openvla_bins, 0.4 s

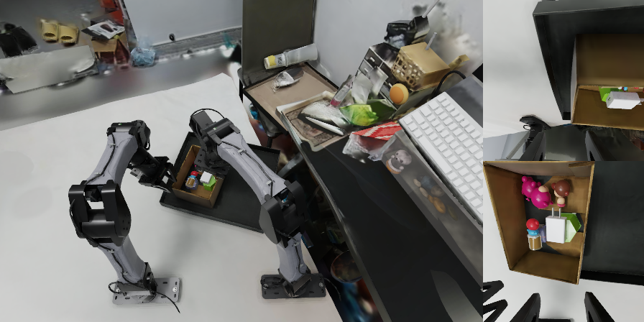R -99 34 869, -21 42 89, 94 35 5, 45. L -236 78 887, 44 61 66, 33 -80 51, 39. Camera 945, 2 -51 -86

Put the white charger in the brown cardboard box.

128 128 128 128 128 128 121 128 128 128 129 129 128 110
